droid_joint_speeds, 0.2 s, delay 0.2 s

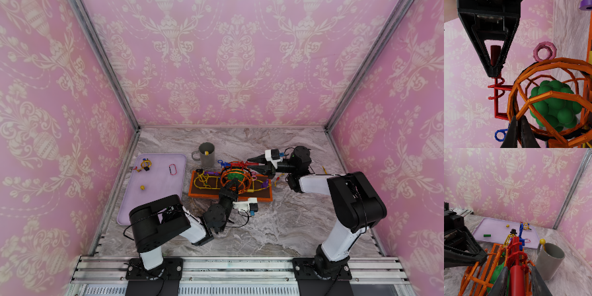R joints 16 102 45 61 -72 -10, 330 -56 222, 7 100 1, 97 -7 22, 26. L joints -62 102 25 81 -40 93, 273 9 179, 92 -38 5, 5 -1 -100, 5. Camera -120 58 882, 63 0 -78, 0 -100 0

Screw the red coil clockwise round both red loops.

[0.00, 0.02, -0.01, 0.08, 0.00, -2.09, 0.73, 0.00, 0.00, 0.00, 0.00, 0.00, 0.00, 1.00]
